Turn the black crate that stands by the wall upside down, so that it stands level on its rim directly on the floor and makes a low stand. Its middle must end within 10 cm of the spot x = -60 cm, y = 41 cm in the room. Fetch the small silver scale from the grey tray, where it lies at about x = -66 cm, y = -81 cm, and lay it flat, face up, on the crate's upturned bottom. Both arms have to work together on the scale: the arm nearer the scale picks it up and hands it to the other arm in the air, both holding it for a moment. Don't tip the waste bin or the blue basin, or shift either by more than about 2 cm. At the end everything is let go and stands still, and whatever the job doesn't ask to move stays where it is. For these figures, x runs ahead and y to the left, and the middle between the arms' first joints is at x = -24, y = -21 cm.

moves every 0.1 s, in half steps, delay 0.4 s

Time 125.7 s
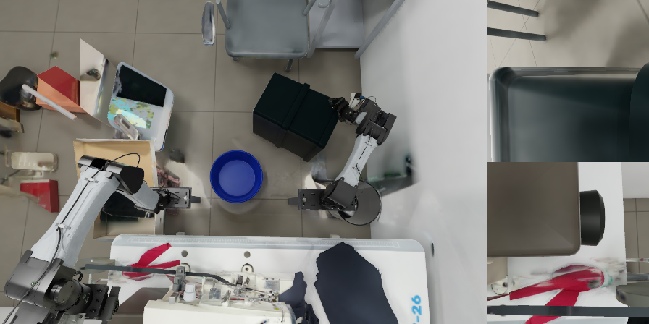C581 R408671187497589454400498503092 L613818380451558565554579470090

L406504497492492514500
L392504499490488514500
L382506501490486516500
L376504501488484516500
L378506499488484518500
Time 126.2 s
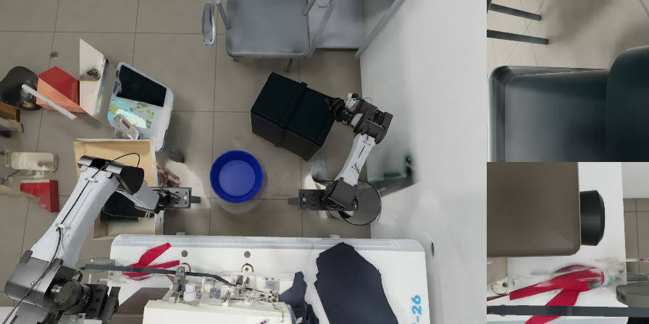C581 R408671187497589454400498503092 L611818380453557567554579470090

L384504495490484518500
L390504497490486518500
L394504495490486516500
L394506495490486516500
L392506495492484516500
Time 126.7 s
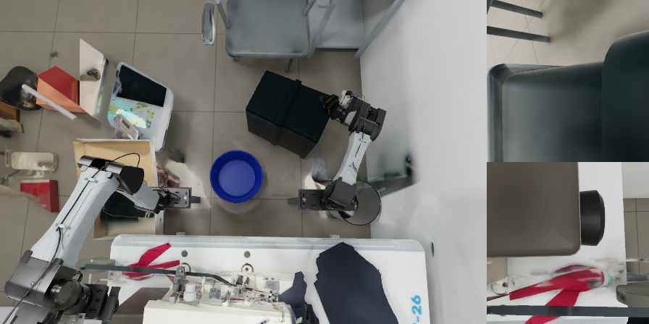C581 R408671187497589454400498503092 L603818384453558567555578471089

L390506495492484516500
L390506495492484516500
L390506495492484516500
L392508495492484516500
L500500500500500500500
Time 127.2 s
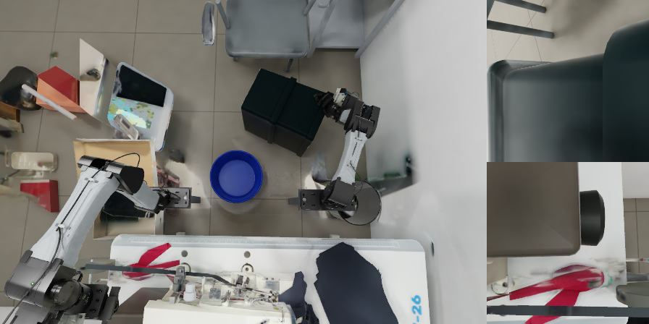C581 R408671187497589454400498503092 L596818387452558566555578471089

L500500500500500500500
L494500498
L492500498
L492500498
L486498478496490510500
